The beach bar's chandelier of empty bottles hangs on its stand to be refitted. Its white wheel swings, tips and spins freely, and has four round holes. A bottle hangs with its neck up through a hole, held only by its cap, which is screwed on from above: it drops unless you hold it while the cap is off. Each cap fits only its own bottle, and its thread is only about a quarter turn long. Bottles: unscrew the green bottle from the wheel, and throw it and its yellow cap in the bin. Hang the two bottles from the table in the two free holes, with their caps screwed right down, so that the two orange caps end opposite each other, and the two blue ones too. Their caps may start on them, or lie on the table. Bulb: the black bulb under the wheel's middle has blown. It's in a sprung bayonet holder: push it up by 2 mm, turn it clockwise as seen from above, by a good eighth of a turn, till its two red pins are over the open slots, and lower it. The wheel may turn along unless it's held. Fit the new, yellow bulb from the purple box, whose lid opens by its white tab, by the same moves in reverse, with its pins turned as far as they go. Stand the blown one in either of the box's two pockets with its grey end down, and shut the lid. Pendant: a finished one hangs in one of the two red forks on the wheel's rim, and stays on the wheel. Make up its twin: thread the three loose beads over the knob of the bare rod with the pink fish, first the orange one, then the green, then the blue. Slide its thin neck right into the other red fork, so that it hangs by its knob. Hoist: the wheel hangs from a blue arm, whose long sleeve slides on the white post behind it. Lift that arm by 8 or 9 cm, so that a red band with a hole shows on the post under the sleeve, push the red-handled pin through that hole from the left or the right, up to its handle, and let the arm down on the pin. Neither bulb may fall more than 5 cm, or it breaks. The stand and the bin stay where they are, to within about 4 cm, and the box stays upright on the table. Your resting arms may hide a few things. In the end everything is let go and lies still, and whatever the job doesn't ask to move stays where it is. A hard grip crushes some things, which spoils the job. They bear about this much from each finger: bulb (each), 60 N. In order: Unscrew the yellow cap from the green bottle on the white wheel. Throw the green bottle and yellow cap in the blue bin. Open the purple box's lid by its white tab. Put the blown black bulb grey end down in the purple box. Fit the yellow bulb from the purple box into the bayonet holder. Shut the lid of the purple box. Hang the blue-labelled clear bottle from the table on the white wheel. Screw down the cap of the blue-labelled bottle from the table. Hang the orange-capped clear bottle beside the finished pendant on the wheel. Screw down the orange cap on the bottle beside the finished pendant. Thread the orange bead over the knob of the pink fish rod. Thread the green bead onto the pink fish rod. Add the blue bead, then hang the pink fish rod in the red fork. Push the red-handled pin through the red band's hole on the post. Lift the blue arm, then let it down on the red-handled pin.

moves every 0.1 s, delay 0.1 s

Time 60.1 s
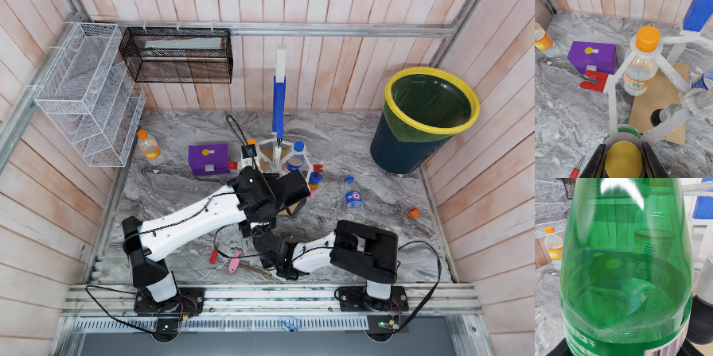C560 R486701347464507593593502536058 L489670347479567571597504525028

R502502501 L498488504507499502500
R502502501 L498490505506499502500
R502502500 L498493504504499502500
R502503501 L497496504503499502500
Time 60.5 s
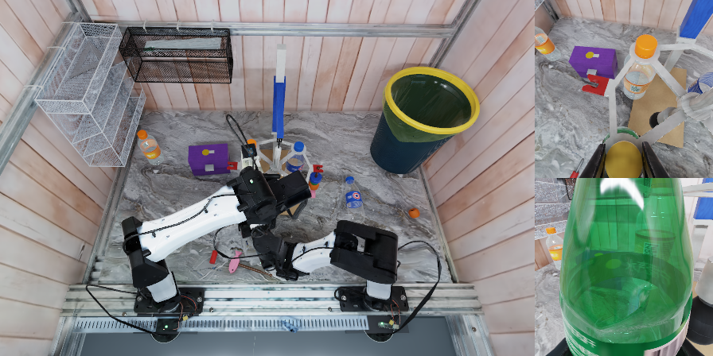C560 R486701347464507593593502536058 L490668347478565573597503526028

R503503501 L497498502
R503503501 L497499501
R503503501 L498500500
R503502501 L498501500
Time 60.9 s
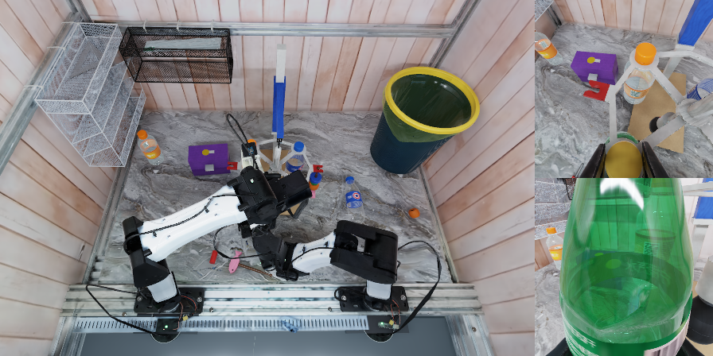C560 R486701347464507593593503536058 L490667348477563575596503527028

R502502501 L498501500
R502502501 L498501500
R502501501
R502501501 L499501499
R502501501
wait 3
